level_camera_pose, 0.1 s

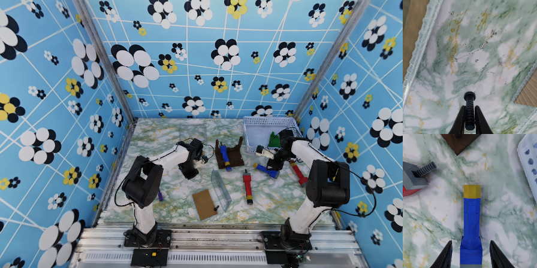R 366 824 460, -21 97 11, 49 1 87, 46. L -67 841 407, 0 100 0, 56 0 -83, 9. Camera 896, 0 77 64, 100 0 0
R592706365479597511549501587046 L483710352500600500556500417009

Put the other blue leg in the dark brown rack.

R592708366482598512551499586045 L483710352500600499556499417000
